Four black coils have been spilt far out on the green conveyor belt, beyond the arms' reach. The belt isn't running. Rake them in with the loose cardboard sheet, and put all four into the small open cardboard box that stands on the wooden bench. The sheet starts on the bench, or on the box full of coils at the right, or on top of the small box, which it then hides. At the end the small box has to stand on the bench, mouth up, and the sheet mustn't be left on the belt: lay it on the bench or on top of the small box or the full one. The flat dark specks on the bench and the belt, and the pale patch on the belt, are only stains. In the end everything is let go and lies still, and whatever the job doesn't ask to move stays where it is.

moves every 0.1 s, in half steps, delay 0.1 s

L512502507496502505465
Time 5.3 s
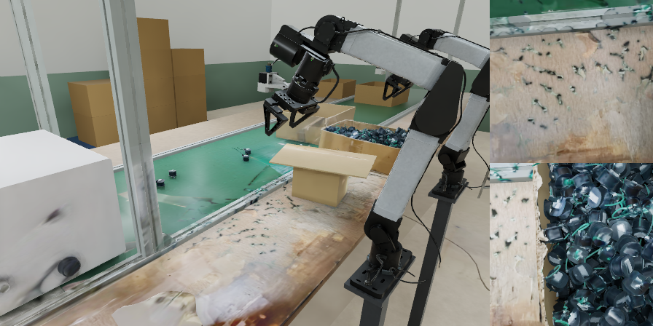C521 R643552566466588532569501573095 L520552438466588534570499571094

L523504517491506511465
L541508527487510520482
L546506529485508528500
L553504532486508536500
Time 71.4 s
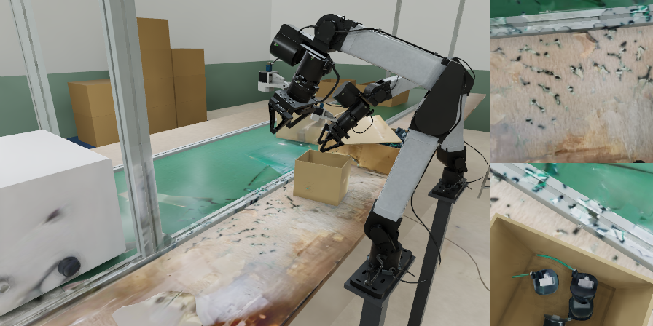C521 R568584521437577511517500598089 L520551439467588535570498571061

R588436627498520484500
R586448617499518487500
R582454611500518491500
R571464592501514494500
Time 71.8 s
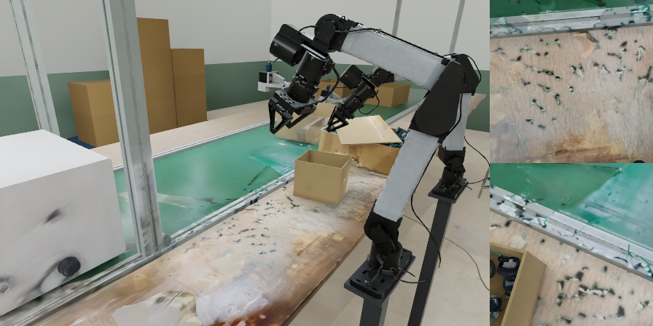C521 R581574543442579521533499595089 L520551438467588535570499571061

R564470578500512496500
R547476558501508498500
R537478545500506500500
R521482522
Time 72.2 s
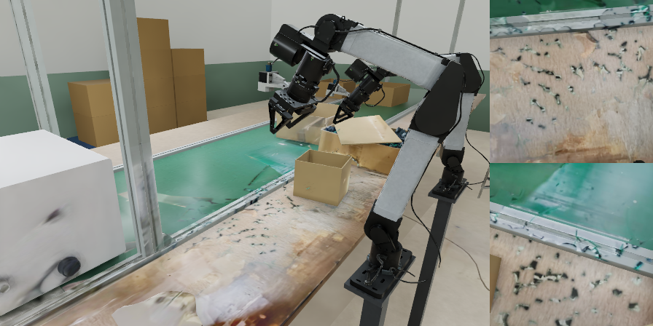C521 R590572556446580527541497591089 L520551438467588535570499571061

R509488509
R503490499
R501492498
R503492499
R501490498
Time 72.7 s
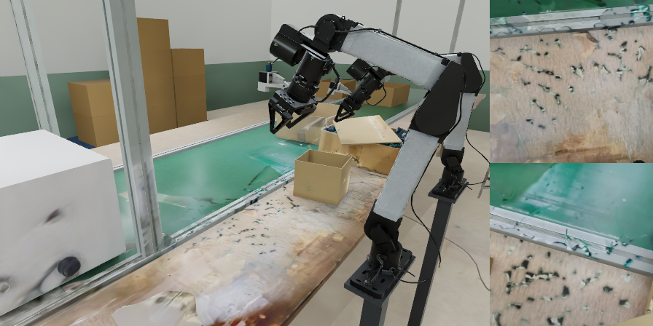C521 R591571557446580527542497591089 L520551438467588535570499571061

R502490501
R499490502
R501494503
R499500502
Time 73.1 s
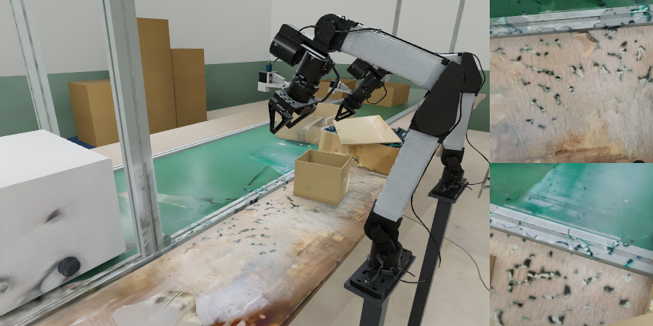C521 R591570557445580526540498591089 L520551438467588535570499571061

hold
hold
hold
hold
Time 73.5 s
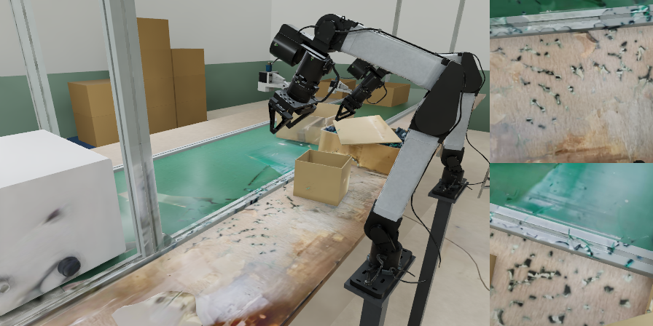C521 R591570557445580526540498592089 L520551438467588535570499571061

hold
hold
hold
hold
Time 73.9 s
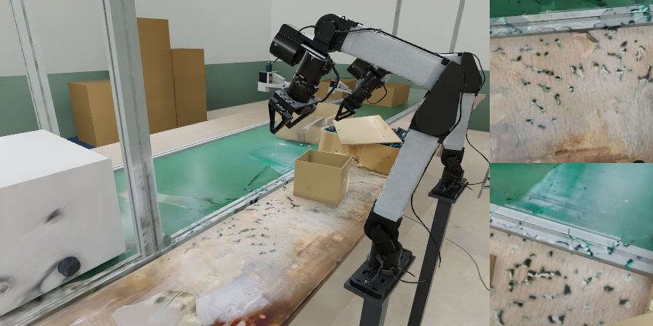C521 R591570557445580526540498591089 L520551438467588535570499571061

hold
hold
hold
hold
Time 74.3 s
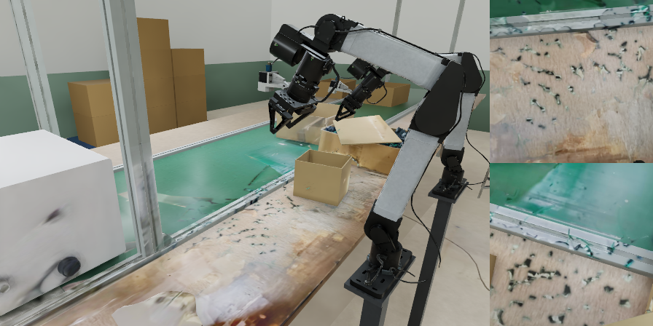C521 R591570557445580526540498591089 L520551438467588535570499571061

done
